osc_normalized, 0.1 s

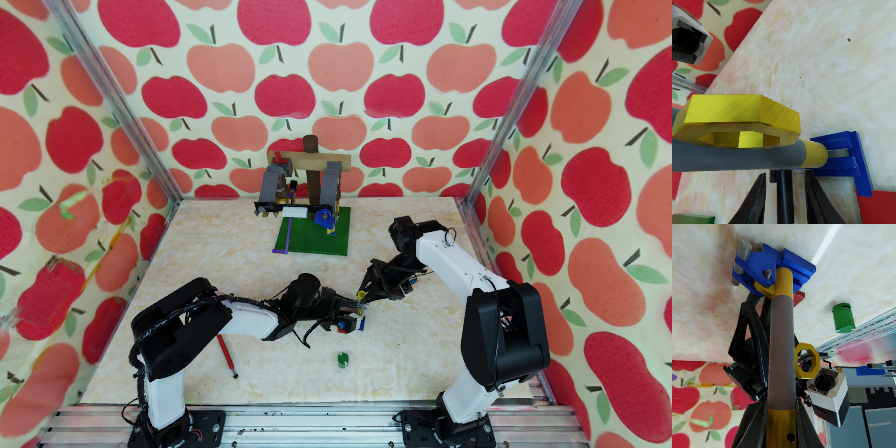R 256 -123 144, -22 66 -72, -95 -30 1, 20. L 270 -96 45, 24 -85 -47, -72 17 -68, 30. Camera -59 -56 798, 65 0 -76, 0 -100 0

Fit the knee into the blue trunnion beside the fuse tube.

[0.000, 0.000, 0.000, 0.000, 0.000, 0.000, 1.00, 0.000, 0.000, 0.000, 0.002, 0.000, 0.004, 0.38]
